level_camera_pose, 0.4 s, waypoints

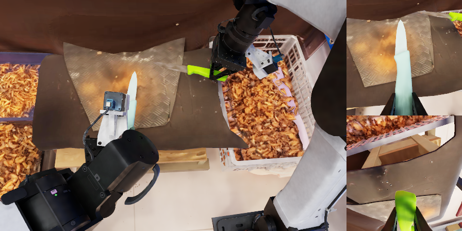R 134 478 329, -25 96 -11, -16 -16 -97, 23. L -62 466 166, 9 65 75, 100 -3 -9, 23. Camera 563, 7 91 40, 100 -7 0
R533620332475596489484484403023 L484617292509565575600497491023

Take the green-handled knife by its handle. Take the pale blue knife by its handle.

R534618332474596491483487402000 L484618290508566574600498490000
